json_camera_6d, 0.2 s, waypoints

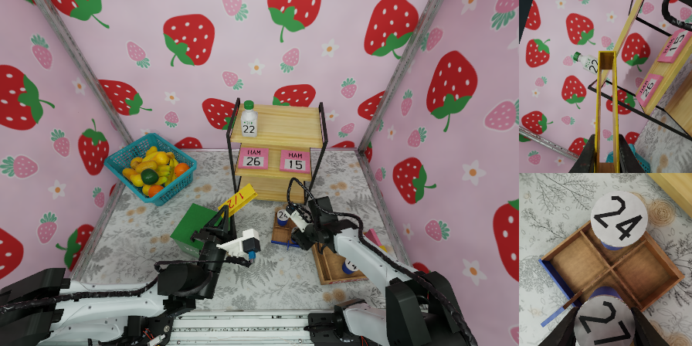R 138 216 775, -33 27 91, 75 -51 42, 46. L -83 99 559, 24 -85 46, 43 52 73, 17. Camera 791, 0 -63 -77
{"right": {"position": [0.138, 0.216, 0.775], "rotation": [-0.577, -0.816, 0.033, 0.748, -0.512, 0.422], "gripper": 0.046}, "left": {"position": [-0.083, 0.099, 0.559], "rotation": [0.868, -0.021, -0.496, 0.433, 0.522, 0.735], "gripper": 0.017}}

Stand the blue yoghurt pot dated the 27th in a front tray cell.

{"right": {"position": [0.139, 0.216, 0.777], "rotation": [-0.574, -0.818, 0.040, 0.754, -0.508, 0.416], "gripper": 0.000}, "left": {"position": [-0.082, 0.099, 0.559], "rotation": [0.868, -0.020, -0.496, 0.432, 0.523, 0.735], "gripper": 0.000}}
